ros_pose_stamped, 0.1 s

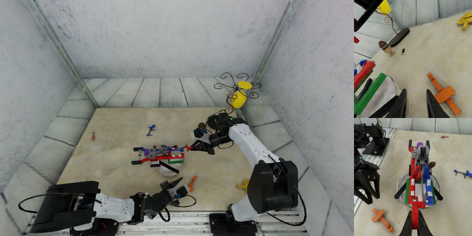R 269 -132 207, -7 85 -51, 100 9 2, 8. L 148 -82 108, 65 -71 -26, -74 -51 -44, 23. Camera -55 -55 792, 66 -1 -75, -1 -100 0
right_pose: {position: {x: 0.2691, y: -0.1319, z: 0.2073}, orientation: {x: -0.584, y: -0.646, z: -0.337, w: 0.359}}
right_gripper: {position: 0.0076}
left_pose: {position: {x: 0.1475, y: -0.0818, z: 0.1083}, orientation: {x: 0.630, y: -0.481, z: 0.600, w: 0.109}}
left_gripper: {position: 0.0233}

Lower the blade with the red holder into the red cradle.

right_pose: {position: {x: 0.2712, y: -0.1258, z: 0.1965}, orientation: {x: -0.590, y: -0.634, z: -0.334, w: 0.373}}
right_gripper: {position: 0.0000}
left_gripper: {position: 0.0236}
